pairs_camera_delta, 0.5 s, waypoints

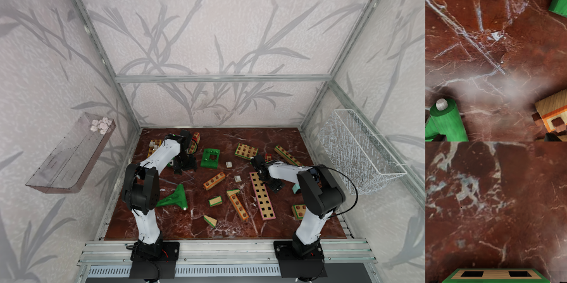R 334 215 941, 51 32 80, 50 64 -58, 84. L -127 154 896, 13 64 76, 98 -22 2, 67. Camera 886, -1 -64 -77

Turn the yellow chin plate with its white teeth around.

R: position x=-10 y=-21 z=-31 rotation rx=+1.1 ry=-0.6 rz=+0.5 grip=-1 | L: position x=-130 y=-47 z=+59 rotation rx=+6.3 ry=+2.1 rz=+8.6 grip=+10
